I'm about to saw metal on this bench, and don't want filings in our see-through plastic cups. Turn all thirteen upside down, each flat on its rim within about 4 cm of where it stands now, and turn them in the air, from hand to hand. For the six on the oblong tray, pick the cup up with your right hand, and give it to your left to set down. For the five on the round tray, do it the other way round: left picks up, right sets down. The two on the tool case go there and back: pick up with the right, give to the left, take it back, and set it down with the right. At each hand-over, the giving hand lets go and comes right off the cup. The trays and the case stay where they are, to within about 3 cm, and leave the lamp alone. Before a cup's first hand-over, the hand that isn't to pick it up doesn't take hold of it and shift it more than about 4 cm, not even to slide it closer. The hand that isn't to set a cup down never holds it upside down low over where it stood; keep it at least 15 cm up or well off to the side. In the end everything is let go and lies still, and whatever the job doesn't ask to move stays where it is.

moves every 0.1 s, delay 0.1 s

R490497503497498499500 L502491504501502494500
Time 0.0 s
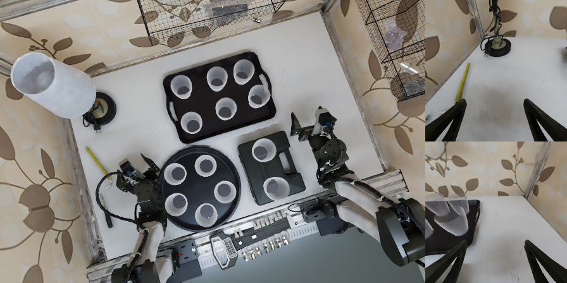C583 R583718306482526595598498520095 L427729258443542570579508560095

R480494506495496498500 L503482507502503489500
R466488510492493497500 L510468512505505481500
R459485511490492497500 L516460515506507475500
R453489510486491495500 L529464512505510469500
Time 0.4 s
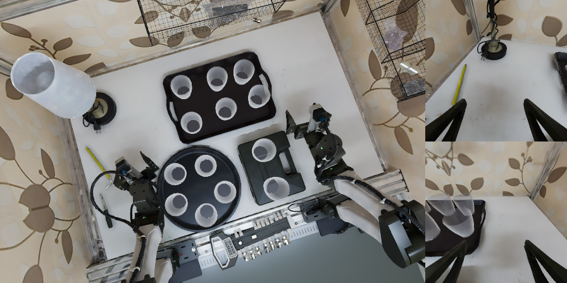C583 R573713309475530592596497527095 L429719262451544576582495556095

R450495507483491493500 L539471508503512465500
R447501504481490492500 L549476506502513461500
R446507501479489490500 L554475506503514458500
R447510496479488489500 L560471507505514456500
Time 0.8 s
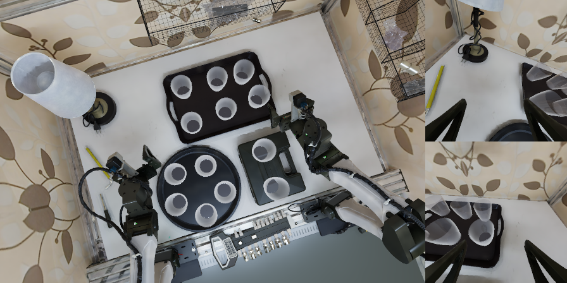C583 R554707313465542584592497540095 L440707266475550583581464546095

R447510492480488490500 L564467507506515455500
R448511486481487490500 L568464508508516455500
R449512482482487490500 L568461509509516455500
R453513480484487491500 L567459510511516455500
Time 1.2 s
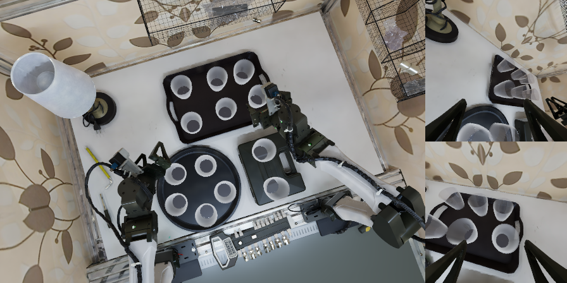C583 R535707312459557571585496552095 L458700269508548588564430532095

R457513479485488492500 L565454512513515455500
R466514480487490493500 L561452513514514457500
R472512483489492494500 L558457512513514458500
R481510486492494495500 L552465509511513461500
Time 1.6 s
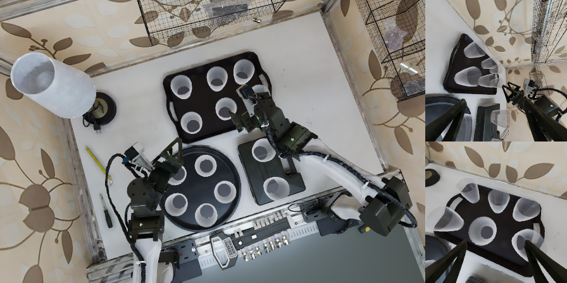C583 R522709307455566560578497562095 L477688273537528589533407516095

R485508489494495496500 L548468508510512464500
R490506492495497497500 L539468506510510469500
R492504494496498498500 L532467505510508473500
R495503495497498499500 L519473502509505482500
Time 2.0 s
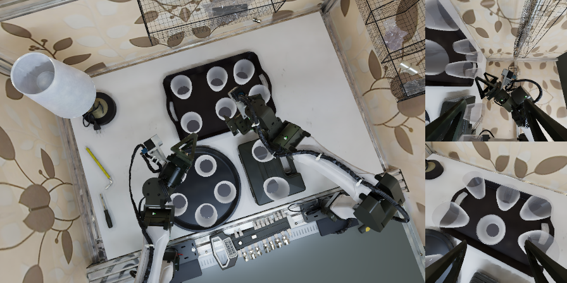C583 R519711305455570556576497565095 L491684276551509586504400508095

R496502496 L510479500507503489500
R496502497 L503486498505501494500
R496502497 L502492498503501496500
R496501498 L502497498
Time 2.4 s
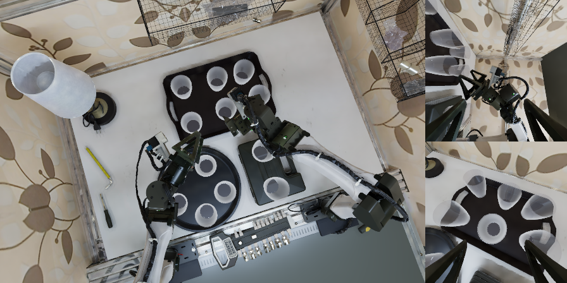C583 R519711305455571554576498565095 L493679276553500585496400503095

R497501498 L502498499
R498500499 L502499499
L502500499
L501501499
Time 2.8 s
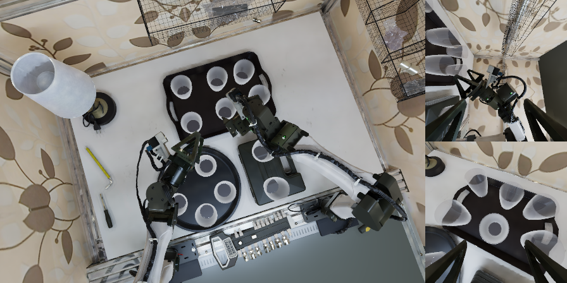C583 R518711304455572553575498566095 L493678276553498585494400502095

hold
hold
hold
hold
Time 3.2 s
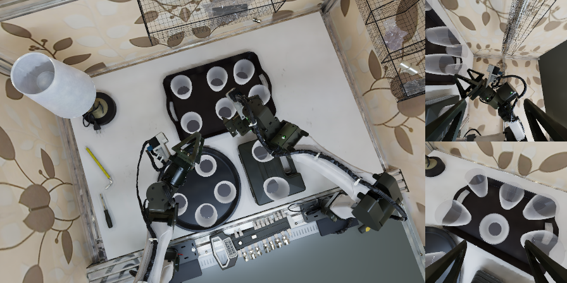C583 R518711304455572553575498566095 L493678276553498584494400502095

R495508504499500499500
R490517508498500497500
R485530512497500495500
R484538513496500494500
R487538512496500495500
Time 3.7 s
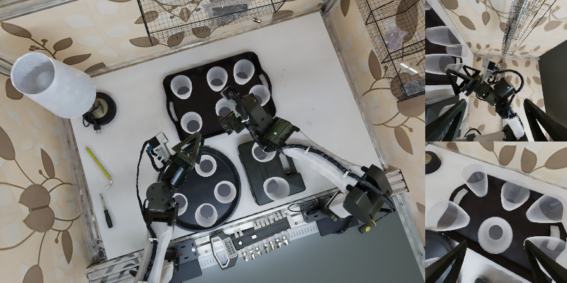C583 R514719307458575550575498566095 L493678276554498584494400502095

R489533511497500497500
R493523508
R494514508500501500500
R496506507
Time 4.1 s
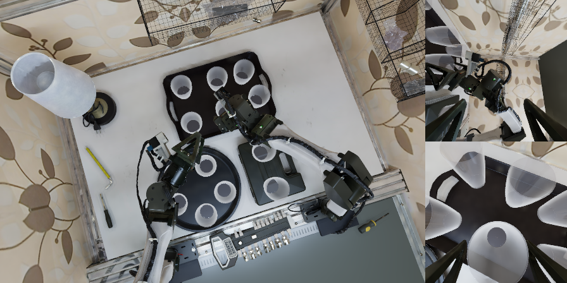C583 R512731309462580547575497566095 L493678276554498584494400502095

R496502506
R498500505502500502460
R498499504502500502460
R499500503502500501460
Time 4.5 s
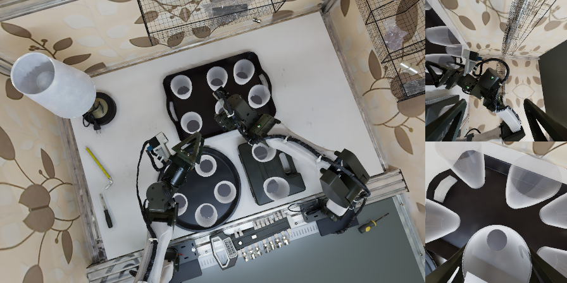C583 R511731309461579547575497566074 L493678276554498584494400502095

R499500503502500501460
R500500503502500501460
R500501503501500501460
R501493502 L500501500
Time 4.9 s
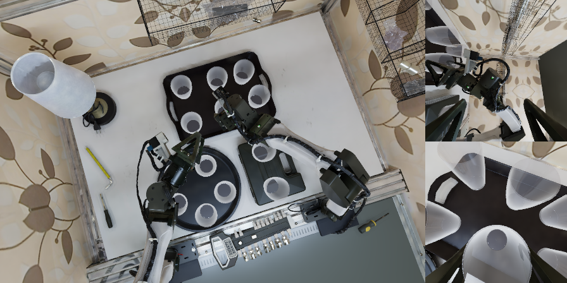C583 R510730310460578548575497566074 L493678276554498584494400502095

R502486500501500501490 L500502500
R502475500502500502490 L500502500
R503465501503501503490 L500502500
R503450501505501506490 L500501500
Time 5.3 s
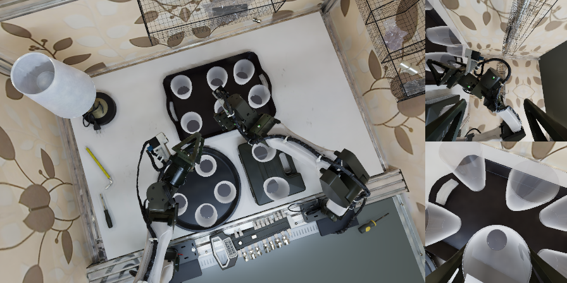C583 R510730310460578548575497566074 L493679276554499584494400503095

R501435502507500508490 L500501500
R500427500505502514490
R500429497501503519490
R501438491493505524490 L499498500
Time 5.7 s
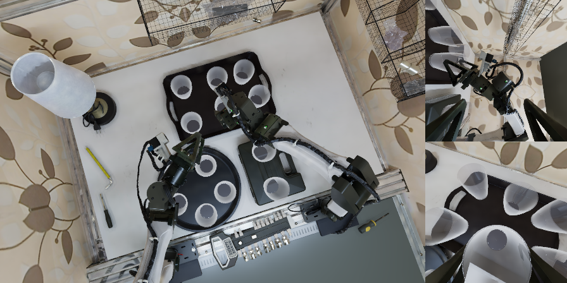C583 R509715310454572552576502565074 L493680276554500584494400503095

R502445487487506528490 L499497500
R504453484482508532490
R504457482478508535490
R501457479476508538490
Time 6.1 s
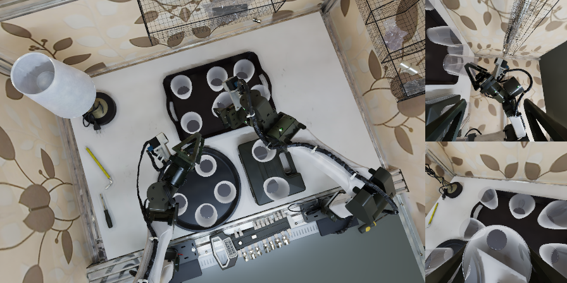C583 R509703305439565545576531557074 L493679276554499584494400502095

R498454479475508541490
R497452479475508543490
R496450480475509545490
R497450481475509544490
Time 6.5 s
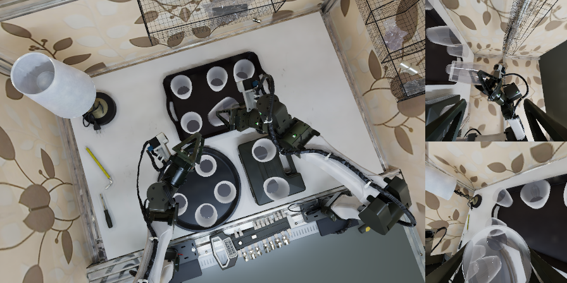C583 R509697298422551537562569536074 L493679276554498584494400502095

R497449483476508544490
R498449485479507542490
R498450486481507540490
R499452488485506535490
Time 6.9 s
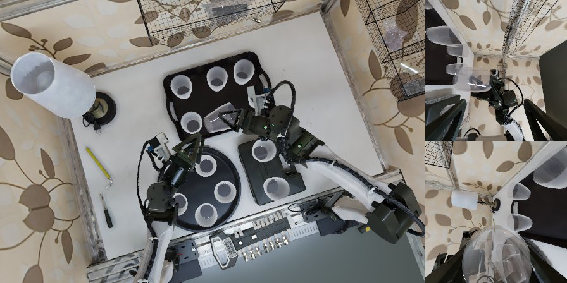C583 R508691293412531536536593509074 L493679276554498584494400502095

R499454489488505531490
R499459491494503523490
R501465495498502516490
R503470497501501510490
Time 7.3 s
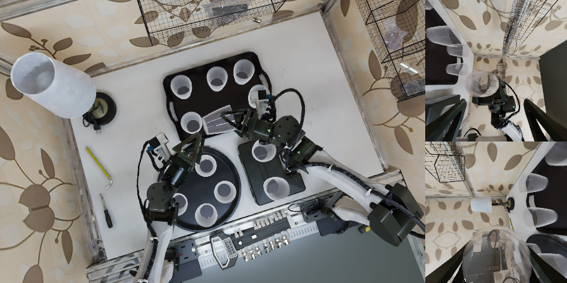C583 R507685291408517536516599495074 L493679276554498584494400502095

R504475498503501507490
R504479497503501505490
R504480497504501505490
R503483498503501504490
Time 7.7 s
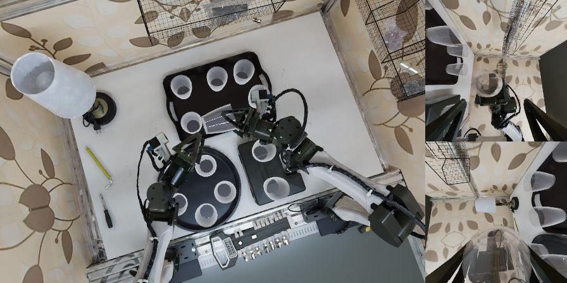C583 R507681291408513536512599496074 L493679276554498584494400502095

R502490499502501502490
hold
R500503500
R500503500
